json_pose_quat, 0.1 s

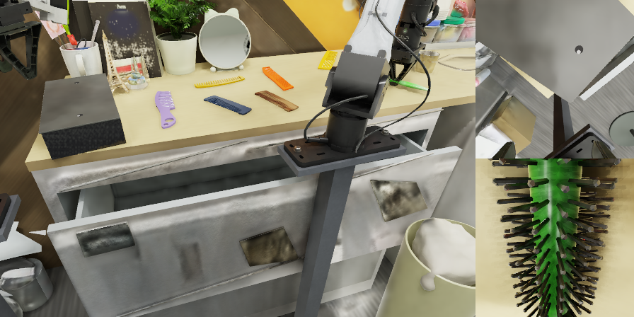R 224 -615 13, 1 -1 -100, 45 -89 1, 8. L 159 181 153, 5 -5 -100, -73 -69 0, 58. Camera -386 9 302, 79 -26 -56, -31 -95 -1
{"right": {"position": [0.224, -0.615, 0.013], "rotation": [0.004, 0.973, 0.230, 0.004], "gripper": 0.008}, "left": {"position": [0.159, 0.181, 0.153], "rotation": [0.014, 0.918, -0.395, 0.034], "gripper": 0.058}}

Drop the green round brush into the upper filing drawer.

{"right": {"position": [0.220, -0.607, 0.022], "rotation": [-0.003, 0.973, 0.230, -0.004], "gripper": 0.000}, "left": {"gripper": 0.059}}
